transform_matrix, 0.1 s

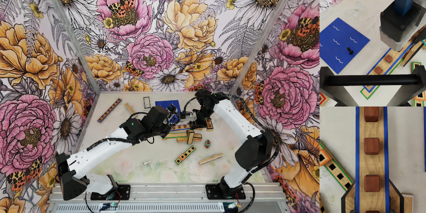R 300 -137 185, 0 34 -94, 100 2 1, 31. L 258 8 273, 58 -49 -65, -70 -71 -8, 47. Camera -124 54 866, 64 -1 -77, -1 -100 1
right matrix: -0.023 1.000 0.004 0.300 0.941 0.020 0.338 -0.137 0.337 0.011 -0.941 0.185; gripper: 0.031
left matrix: 0.427 -0.696 0.577 0.258 -0.501 -0.714 -0.489 0.008 0.753 -0.080 -0.654 0.273; gripper: 0.047

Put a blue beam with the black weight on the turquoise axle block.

right matrix: -0.012 1.000 0.000 0.306 0.977 0.012 0.212 -0.136 0.212 0.003 -0.977 0.178; gripper: 0.000
left matrix: 0.306 -0.907 0.291 0.243 -0.663 -0.422 -0.618 0.035 0.683 -0.004 -0.731 0.250; gripper: 0.002
